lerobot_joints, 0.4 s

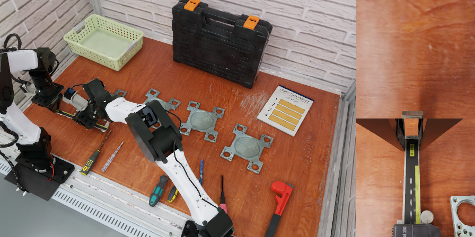R joints 62 143 110 -10 -21 -17, 198 301 32, -7 77 -64, 100 6 -4, 37. L joints 26 81 46 -55 -2 -67, 189 405 37, -4 4 -100, 100 6 -4, 16. Camera -236 -295 882, 55 25 -80, 42 -91 0
{"right_j1.pos": 62.0, "right_j2.pos": 142.8, "right_j3.pos": 109.5, "right_j4.pos": -10.3, "right_j5.pos": -21.3, "right_j6.pos": -16.9, "right_grip.pos": 40, "left_j1.pos": 25.8, "left_j2.pos": 81.5, "left_j3.pos": 45.7, "left_j4.pos": -54.6, "left_j5.pos": -2.3, "left_j6.pos": -67.2, "left_grip.pos": 17}

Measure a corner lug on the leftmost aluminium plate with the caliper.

{"right_j1.pos": 62.0, "right_j2.pos": 143.7, "right_j3.pos": 113.3, "right_j4.pos": -13.9, "right_j5.pos": -22.0, "right_j6.pos": -15.5, "right_grip.pos": 23, "left_j1.pos": 24.7, "left_j2.pos": 82.0, "left_j3.pos": 47.3, "left_j4.pos": -57.5, "left_j5.pos": -2.4, "left_j6.pos": -68.4, "left_grip.pos": 0}
